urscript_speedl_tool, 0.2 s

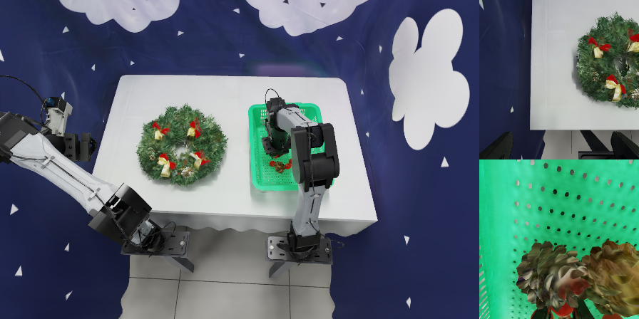R 138 933 500, 1 100 -3, 97 0 25, 20. L -424 647 376, 4 83 55, 100 -1 -5, 92. Camera 953, 0 89 46, 100 -1 0

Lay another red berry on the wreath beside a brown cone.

speedl(in_tool([0.031, 0.003, -0.211, -0.02, 0.13, -0.01]), a=5) # right
rq_move(255) # right
speedl(in_tool([0.000, 0.000, 0.000, 0.00, 0.00, 0.00]), a=5) # left
rq_move(0) # left
